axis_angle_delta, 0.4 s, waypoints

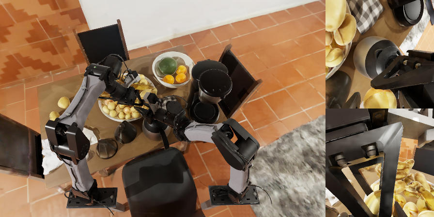R 351 103 202, 47 88 -2, 88 -47 -1, 35. L 354 111 209, -1 -57 -82, -39 -75 53, 51. Camera -103 4 934, 51 -1 -86, -2 -100 0

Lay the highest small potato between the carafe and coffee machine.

right position: -0.1 -0.2 0.1; gripper: 0.0
left position: -0.1 0.8 1.1; rotation: 0.29 0.90 -0.31 0.3; gripper: 5.0
